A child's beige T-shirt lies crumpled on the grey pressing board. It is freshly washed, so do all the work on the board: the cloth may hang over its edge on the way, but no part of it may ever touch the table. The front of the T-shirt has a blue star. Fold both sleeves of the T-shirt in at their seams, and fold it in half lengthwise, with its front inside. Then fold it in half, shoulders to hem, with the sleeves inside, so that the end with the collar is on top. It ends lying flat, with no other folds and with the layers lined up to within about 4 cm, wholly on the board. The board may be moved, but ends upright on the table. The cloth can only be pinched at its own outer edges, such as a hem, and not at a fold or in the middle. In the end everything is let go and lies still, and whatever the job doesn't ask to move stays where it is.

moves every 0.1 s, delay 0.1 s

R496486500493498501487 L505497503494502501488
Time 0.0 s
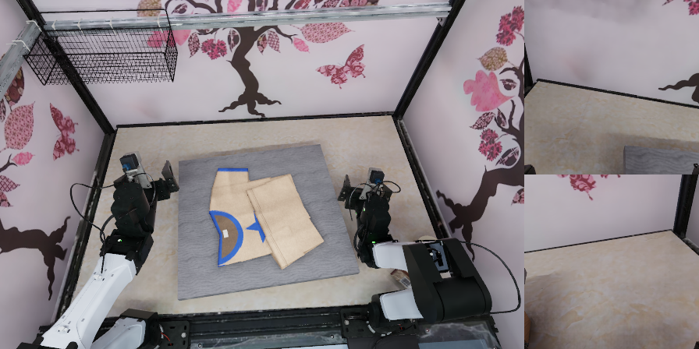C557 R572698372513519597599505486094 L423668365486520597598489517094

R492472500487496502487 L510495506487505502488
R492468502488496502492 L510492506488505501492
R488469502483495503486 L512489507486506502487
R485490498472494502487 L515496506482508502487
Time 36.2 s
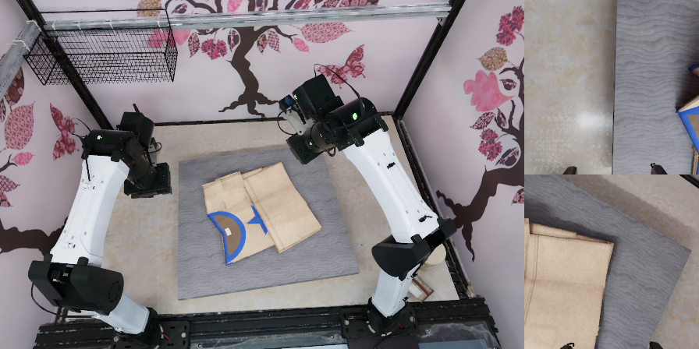C557 R521653366480588544581489558044 L432674348504598517599493515044

R504514495491504504500 L511484506508496499500
R503511495492504505500 L511486506508496498500
R502512495492503504500 L509487506508497499500
R501508495494502502500 L506487507508497499500
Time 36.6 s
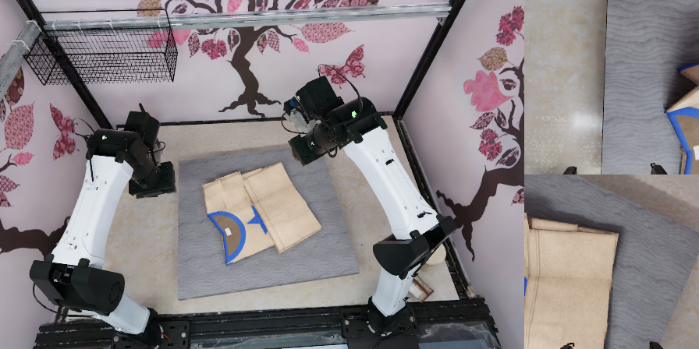C557 R522656366478590538584497554044 L435673348505598518598492518044

R500504495496500501500 L504487506507498499500
R500503494497499500500 L503487505507499500500
R500503495497499500500 L502487505507499500500
R500503495497499500500 L502487505507500500500
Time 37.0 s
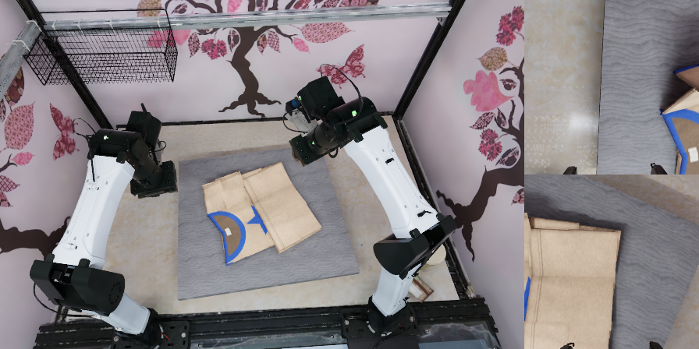C557 R522656366477590538585499553044 L436673349505598519598491519044

R501503495497499499500 L501488505507500500500
R501503495497499499500 L500489503506500500500
R502503496 L500493502503500501500
R501502497 L499497501
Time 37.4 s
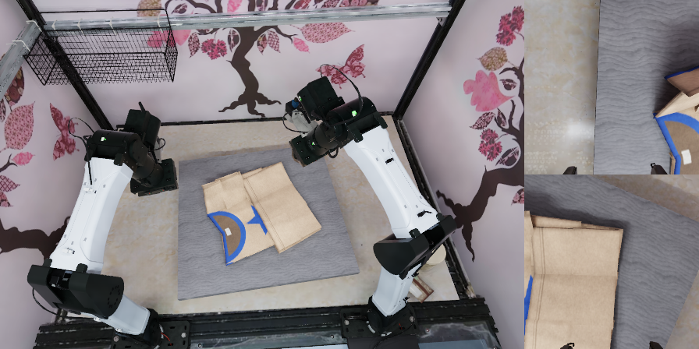C557 R522657365477590536584500554044 L436670350505597525598490518044

R501501498 L499501501
L499505500
L499505499
R500498501 L500505499
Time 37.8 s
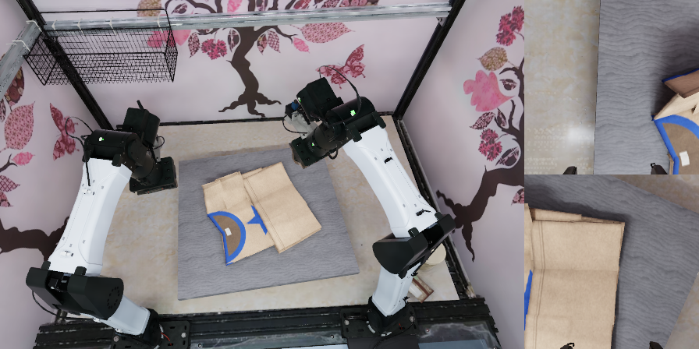C557 R522657365478591534584500554044 L436669350505596526598490518044

R500498501 L500505499
L500505499
L500504499
L500504499
L500504499
L500504499
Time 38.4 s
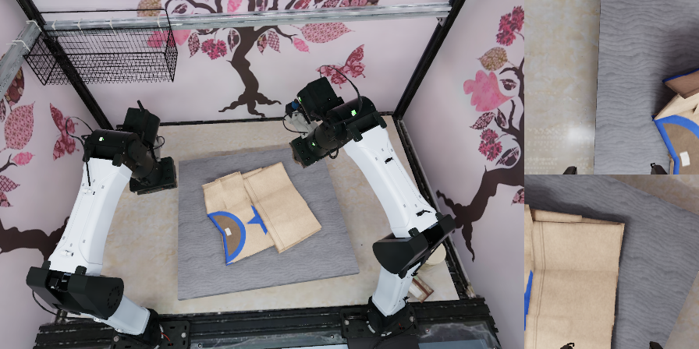C557 R522657365478591535584500554044 L436669350505596526598490518044

L500503499
L500502499
hold
hold
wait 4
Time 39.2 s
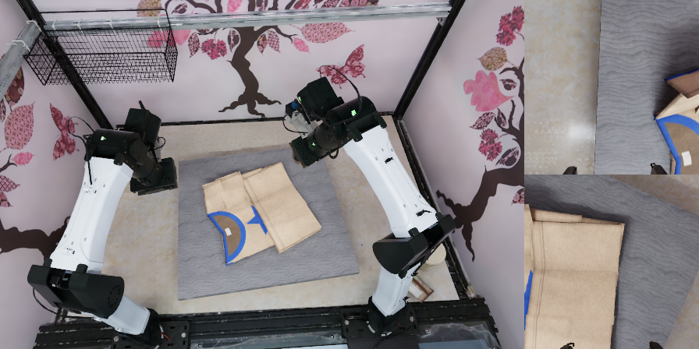C557 R522657365478591535584500554044 L436670350505597525598491518044

R489505491498502500500 L487504498499504501500
R478509482496504501500 L475509497497509503500
R469514474494506501500 L465511495496513504500
R475513478494505500500 L473505497499511502500
R478512479495507500500 L475504496499514502500
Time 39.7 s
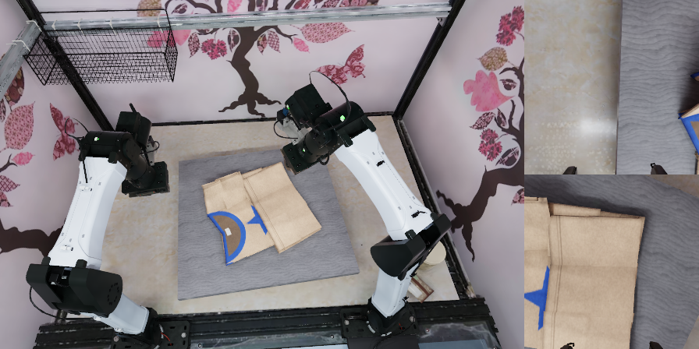C557 R514660358476593530584504554044 L427674349502598519599496513044

R478514479495509499500 L473505495499516503500
R474519475493510498500 L467506495498517503500
R479516479494508498500 L474503496499513502500
R480520481493509498500 L476504496499515502500
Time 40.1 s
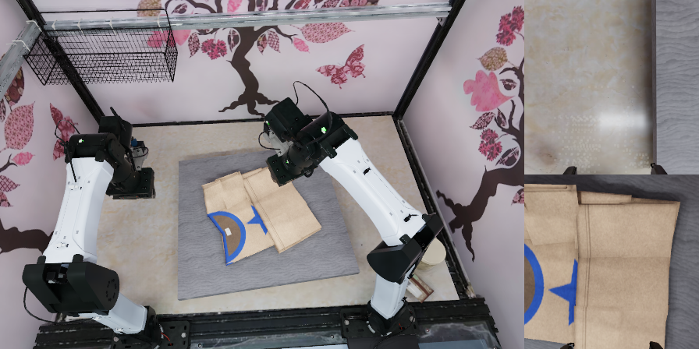C557 R506662351477594526586507550044 L417677347500599515600500502044

R480524480492510496500 L474507495498517503500
R476529475491511495500 L467510495496518503500
R480524479493508496500 L473506497498513502500
R483525479493509495500 L473508498498515503500
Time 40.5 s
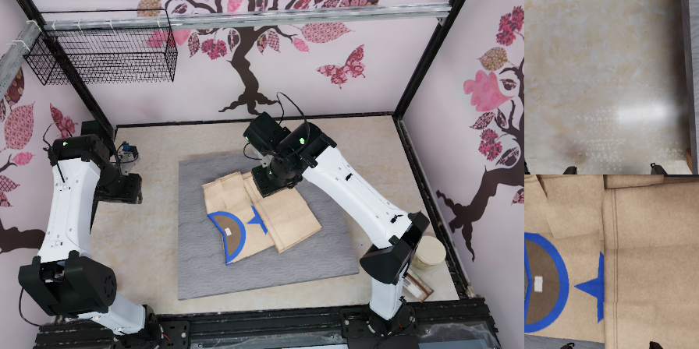C557 R498668345479595521589510545044 L408680345499599511599502490044

R483525479493510495500 L472509497497516503500
R478529476493511495500 L465511496497517504500
R482526480494509495500 L471508499498513503500
R483527480494509495500 L484504500500510502500
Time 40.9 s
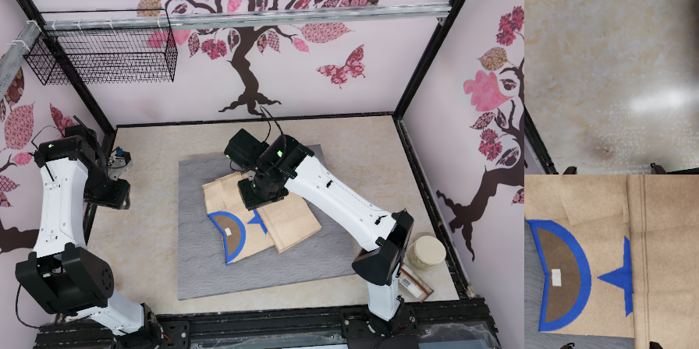C557 R491674338482597516592510538044 L399683343498600507597503477044

R482527481495511495500 L495500503501507501500
R478532478494511494500 L499498503502504501500
R483528482495509494500 L499498503502502500500
R483529482496509494500 L499498503
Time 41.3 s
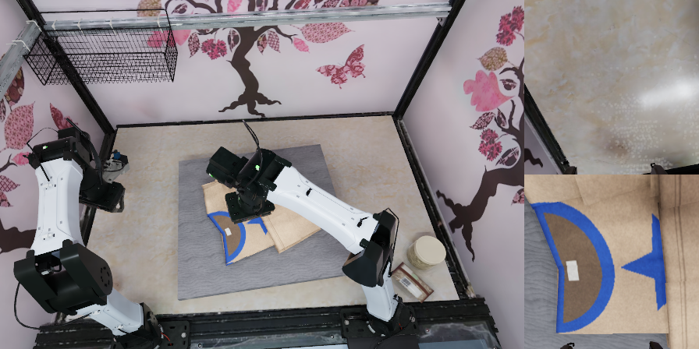C557 R484681332487599511595509531044 L398683343498600506596504473044

R482527483496510495500 L499498502
R479530480496511495500 L500498502
R483525483497509496500 L500498502
R485523485497508496500
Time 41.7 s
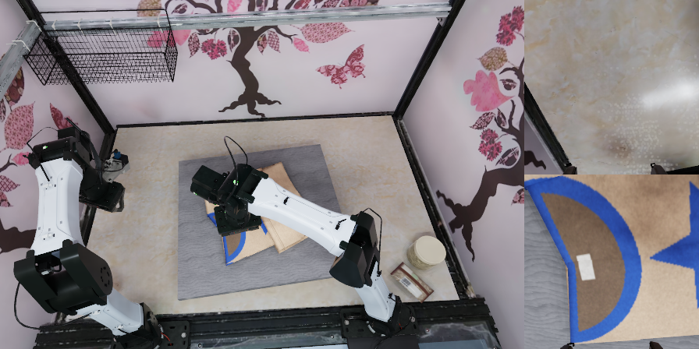C557 R479690326492599507597506524044 L398683343497600507596505472044

R487520487497508497500
R488521487497508497500
R489521488497507497500
R490518487497506497500
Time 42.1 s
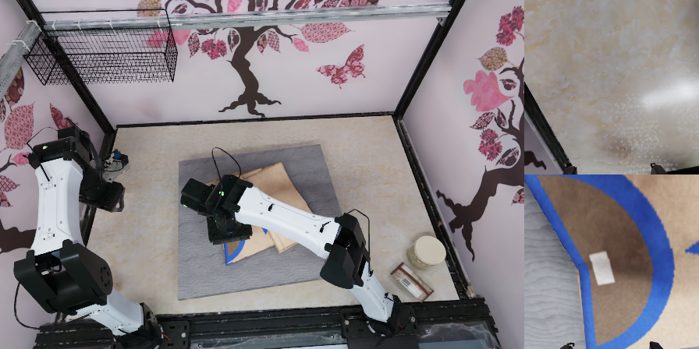C557 R475695324494600505598505518044 L398683343497600507596505471044

R494512490498504497500
R497511493498503497500
R499511495498502497500
R500511495498501496500
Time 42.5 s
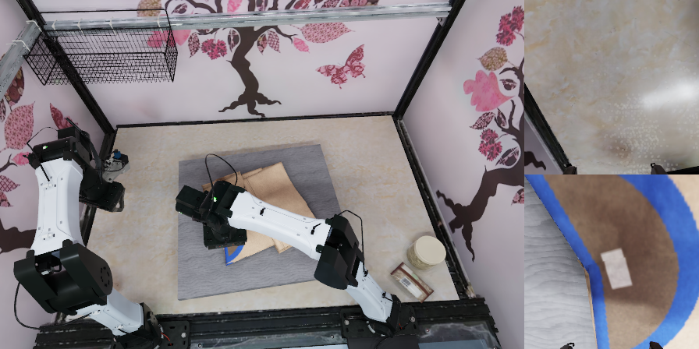C557 R473698323495600503599504515044 L398683343498600507596504471044

R500513495498501496500
R501514495497501495500
R502513495497501495500
R502510495498501496500
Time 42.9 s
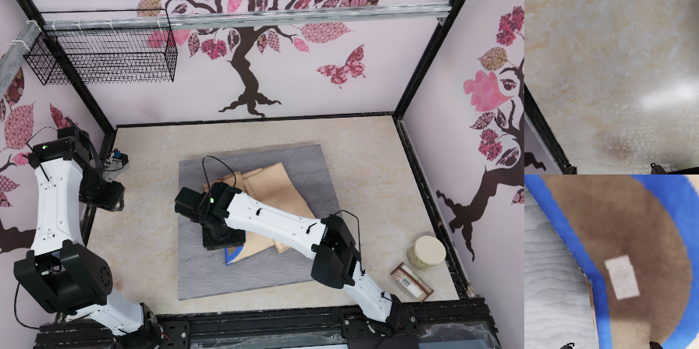C557 R472701323497600501599503515044 L398683344498600508596505471044

R503507495498501496500
R504504495499501497500
R504504495499501497500
R504504495499501496500
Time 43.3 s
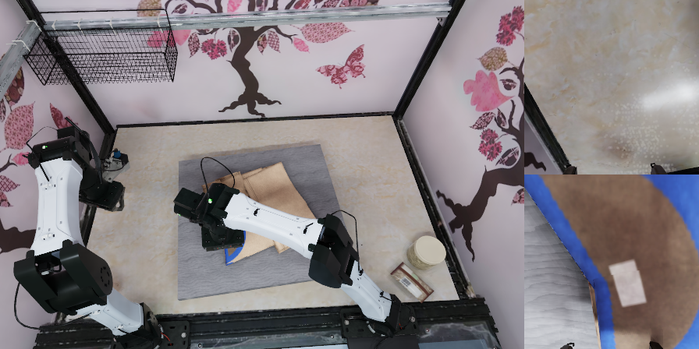C557 R472702322497600501599503515044 L398683344498600508596505471044

R504504495499501496500
R504504496499501496500
R504503496500500497500
R504502496
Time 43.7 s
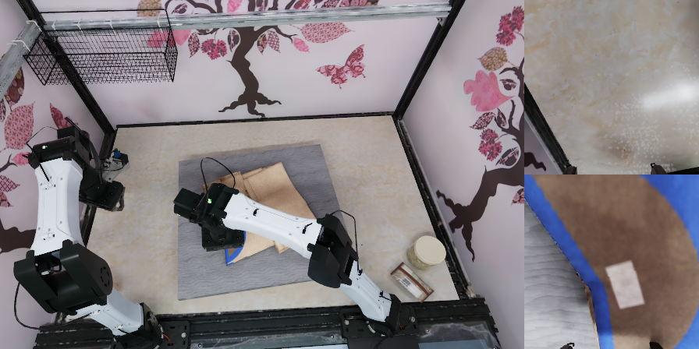C557 R472702322498600500599502513044 L398683344498600508596505471044

R503502497
R503502499
R503502500
R503502501
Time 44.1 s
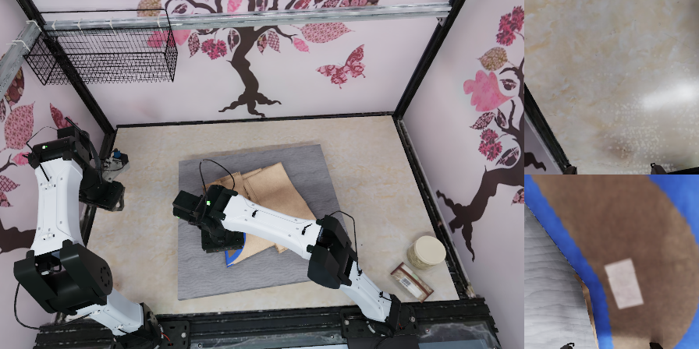C557 R472702321499600500599501514044 L398683344498600508596505471044

R503501501
R502501501
R502501501
R502501501
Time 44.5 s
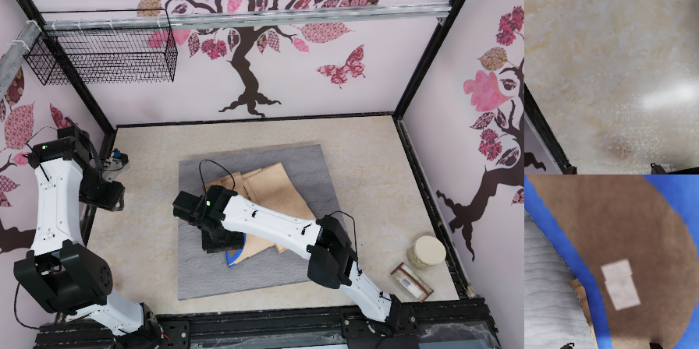C557 R472703321500600500599500514044 L398683344498600508596505471044

R502501501
hold
hold
hold
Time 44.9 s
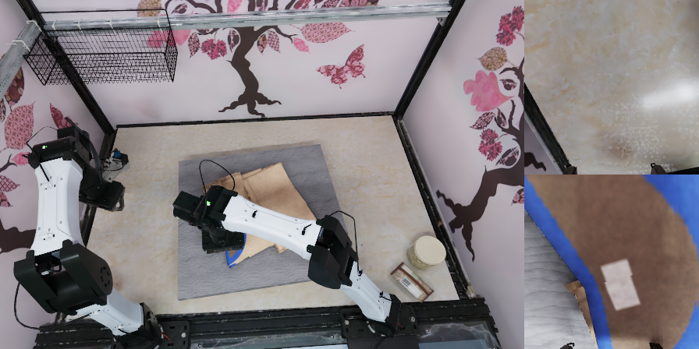C557 R473703321500600500599500514044 L398683344498600508596505471044

hold
hold
hold
hold
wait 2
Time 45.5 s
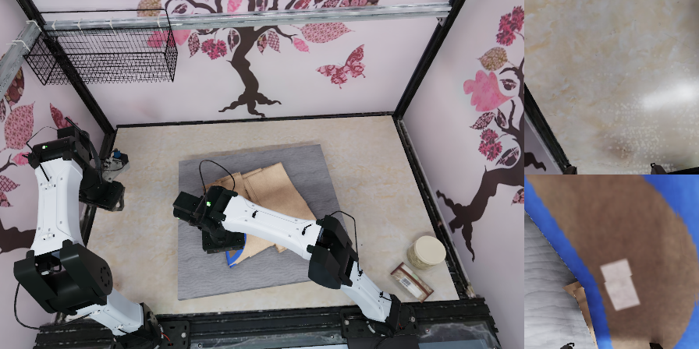C557 R473703321500600501599500514044 L398683344498600508596505471044

hold
hold
R501500500499495500485
R502500500499489500486
R500499499499490501475
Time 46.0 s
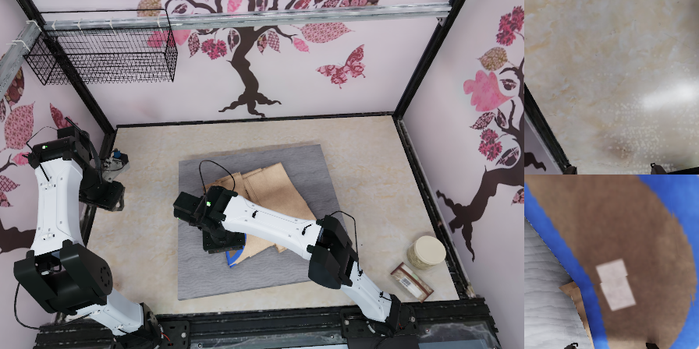C557 R474703321502600501599498517033 L398683344498600508596505471044

R496499499499493502482
R497500500499496501471
R497501500499498501478
R506495492498493503488
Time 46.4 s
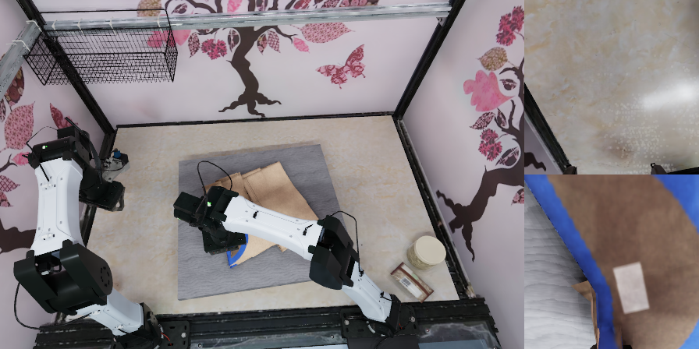C557 R473702321501600501597499522013 L398683344498600508596505471044

R512488484497487507488
R516487481497485506488
R515487481497486505490
R505487487498489506490
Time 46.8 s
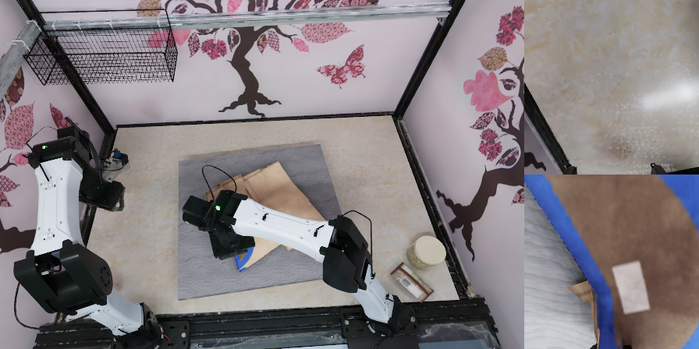C557 R480702317500600499594500533013 L398683344498600508596505471044

R501488489499491506490
R501487490499492506490
R501487490499493506490
R502487488498493505490
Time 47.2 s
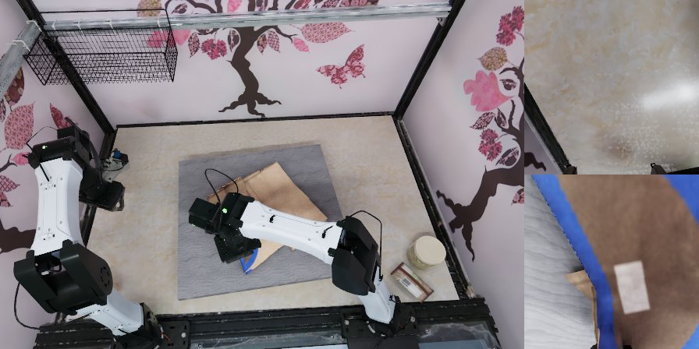C557 R482702316500600499592501540012 L398683344498600508596505471044

R501487488498493505490
R499487490499494506490
R497487491499496506490
R496487492499497505490
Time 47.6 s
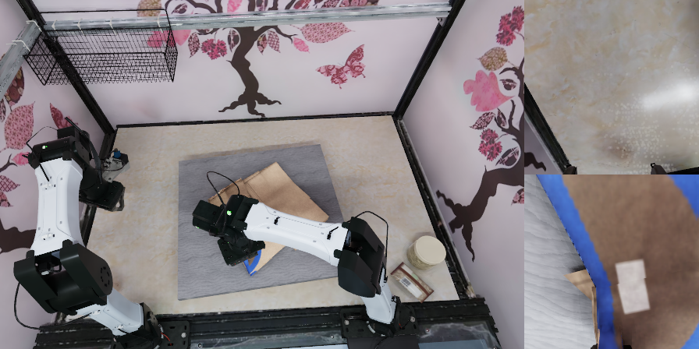C557 R484702315500600499590500544012 L398683344498600508596505471044

R494487494499498505490
R494487494499498506490
R493487494499498506490
R494488494499498505490
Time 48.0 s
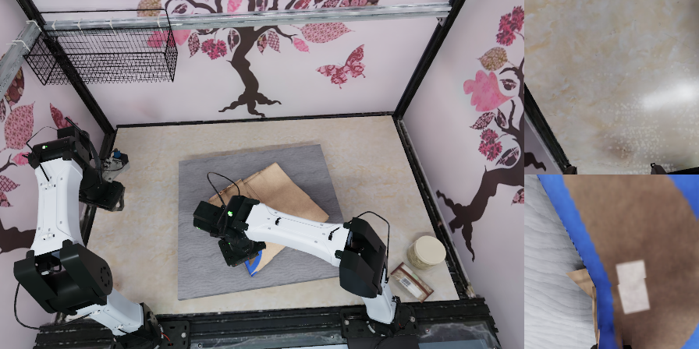C557 R484702314499600499589501545012 L398683344498600508596505471044

R495489496499499505490
R496491499500500504490
R496494501
R497497503
